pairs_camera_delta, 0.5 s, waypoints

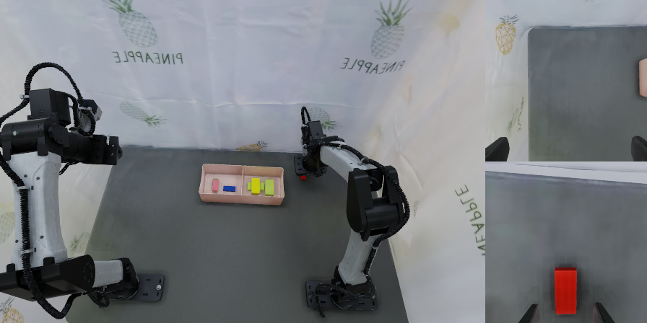R 221 32 1027, -2 30 96, 100 -3 3, 40. L -363 -24 735, 2 7 100, 100 4 -2, 93. Camera 926, 2 -52 -85

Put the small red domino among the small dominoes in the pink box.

R: position x=+0 y=+10 z=+14 rotation rx=-0.3 ry=+0.1 rz=-0.2 grip=+1 | L: grip=+1
